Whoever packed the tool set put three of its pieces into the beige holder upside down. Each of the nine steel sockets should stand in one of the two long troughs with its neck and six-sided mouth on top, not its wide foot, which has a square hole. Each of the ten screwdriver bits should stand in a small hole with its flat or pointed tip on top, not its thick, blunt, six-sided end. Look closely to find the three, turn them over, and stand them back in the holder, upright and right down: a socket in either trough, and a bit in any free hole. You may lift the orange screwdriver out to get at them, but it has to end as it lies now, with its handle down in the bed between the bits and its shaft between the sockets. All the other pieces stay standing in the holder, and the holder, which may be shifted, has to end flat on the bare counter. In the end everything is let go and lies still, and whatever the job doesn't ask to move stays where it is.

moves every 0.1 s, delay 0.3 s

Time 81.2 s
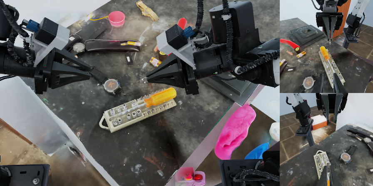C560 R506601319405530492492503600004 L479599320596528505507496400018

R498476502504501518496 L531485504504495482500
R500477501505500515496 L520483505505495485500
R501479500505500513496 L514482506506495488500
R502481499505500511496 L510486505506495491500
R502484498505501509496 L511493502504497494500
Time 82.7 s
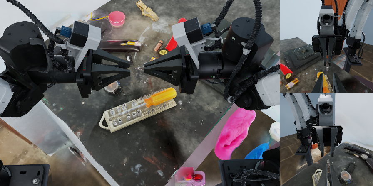C560 R504594320400503495495504600004 L498594320600503507507497400018

hold
L500502499
R500502501 L500502499
R500503501
R500503501
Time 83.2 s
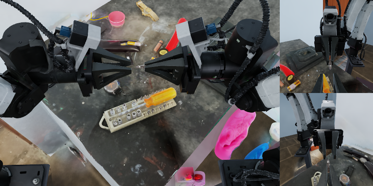C560 R505592320400499495495500600004 L498594320600501509509499400018

R500502501
hold
hold
hold
L502499498
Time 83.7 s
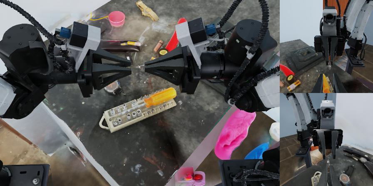C560 R505593320400500495495501600004 L498594320600501509509499400018

L505497497500502500500
L508497497
L509497500500503500500
L507497502
L508495504
L510491504502502499500
L510491504502502499500
L510493506
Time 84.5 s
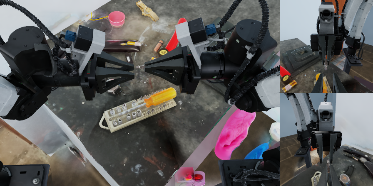C560 R505593320400500495495501600004 L500596319600502506506497400018

L510495506501502499500
L508494506
L506492506
L504489504503501498500
L504488504503500498500
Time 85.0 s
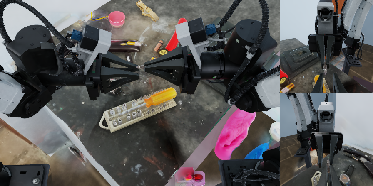C560 R505593320400500495495501600004 L503597319600503504504496400018

L504488504503500498500
L504488504503501498500
L503490503
L501495501
hold
hold
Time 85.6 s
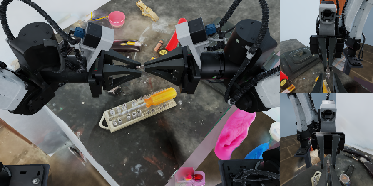C560 R505593320400500495495501600004 L504594320600502504504498400018

hold
L500500500500500500482
L500500500500500500482
L500500500500500500495
hold
hold
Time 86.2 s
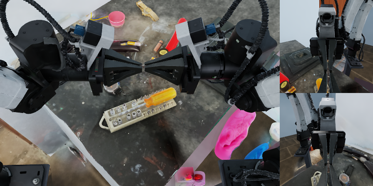C560 R505593320400500496496501600004 L504594320600501503503499400004

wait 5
R500500499500499500514
R500500499500499500511
R500500499500499500509
hold
hold
hold
hold
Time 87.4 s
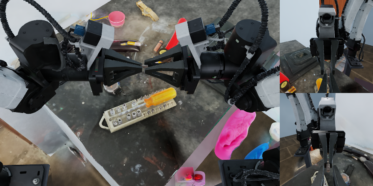C560 R505593320400500496496502600015 L504594320600501503503499400004

hold
R506500500501502500500
R513501500501504500500
R524501502500505498500 L500500500499498504496
R533500500500504497500 L501501499498497508496
R540498502499505491500 L503503498497495514496
R542503501497505486500 L504507498497494519496
R530507496495502486500 L503514500496494518496
R529510498493501485500 L503524500495493520496
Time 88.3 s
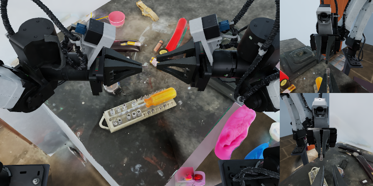C560 R515592325400503505505501600015 L504592320600506504504497400004

R533516499490502483500 L503531499494492522496
R533512499491503485500 L504525497495493520496
R535509495493502485500 L504520498497493520496
R536510493492501485500 L505519498498492520496
R533509494492501486500 L504519498498493519496
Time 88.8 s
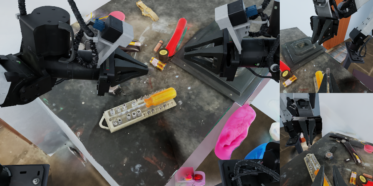C560 R529591332404521517517502598015 L508596319596527510512494401005

R534509494492502485500 L505521498498493519496
R535508494492503484500 L505524499497492521496
R532506495493503485500 L506524499498493519496
R532505497493503484500 L507530500497492522496
R533504498492504483500 L507536500495491524496
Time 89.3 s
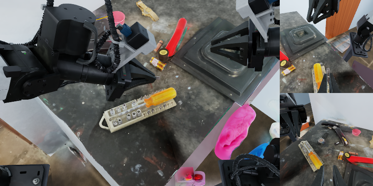C560 R544593337411539523527504596015 L511599317588546515520494402005

R526503498493503486500 L505530501496492520496
R524503498492504485500 L505531501495491521496
R524504498491505483500 L505534501495490523496
R524503500491507482500 L509537501494489525496
R521503500491509482500 L508540500494489527496
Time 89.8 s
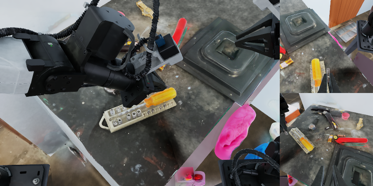C560 R557594340423557528535502594015 L516607316574564518526497404005

R513504496491508485500 L503541503494488529496
R508503494491508487500 L500541505494488529496
R503499494494505492500 L493533504495490522496
R500496494497503495500 L489532503495491521496
R499494494499502497500 L488530502496492520496
